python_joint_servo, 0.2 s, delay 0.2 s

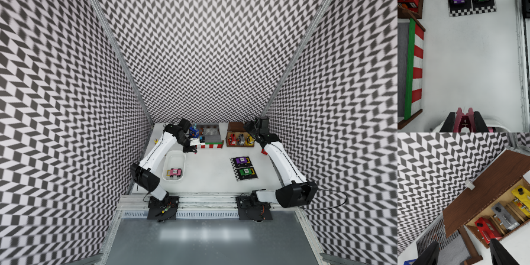R joints 6 78 78 -33 10 48, 416 -286 309, 84 -8 -54, -43 -71 -56, 52. L joints -27 93 99 -80 28 60, 263 88 256, 0 -53 -85, -100 1 0, 18. Camera -112 59 896, 63 1 -77, 0 -100 -1
right.servo_j([0.101, 1.365, 1.367, -0.568, 0.176, 0.835])
right.gripper.move(0.052)
left.servo_j([-0.468, 1.618, 1.726, -1.396, 0.482, 1.041])
left.gripper.move(0.018)

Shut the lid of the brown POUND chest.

right.servo_j([0.023, 1.544, 1.628, -0.753, 0.083, 1.203])
right.gripper.move(0.053)
left.gripper.move(0.013)
